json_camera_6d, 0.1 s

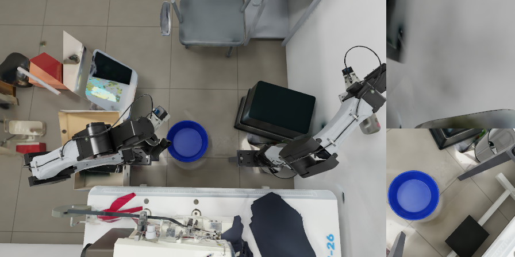R -113 25 706, 50 -4 86, 69 63 -37, 87. L 625 -107 763, 64 0 77, 73 -31 -61, 56. Camera 1705, 0 -16 -99
{"right": {"position": [-0.113, 0.025, 0.706], "rotation": [0.527, -0.779, -0.339, 0.687, 0.626, -0.371], "gripper": 0.087}, "left": {"position": [0.625, -0.107, 0.763], "rotation": [-0.235, -0.951, 0.202, 0.730, -0.310, -0.609], "gripper": 0.056}}

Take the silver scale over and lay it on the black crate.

{"right": {"position": [-0.113, 0.025, 0.706], "rotation": [0.527, -0.780, -0.339, 0.687, 0.625, -0.371], "gripper": 0.087}, "left": {"position": [0.621, -0.132, 0.812], "rotation": [-0.354, -0.893, 0.278, 0.724, -0.450, -0.522], "gripper": 0.046}}
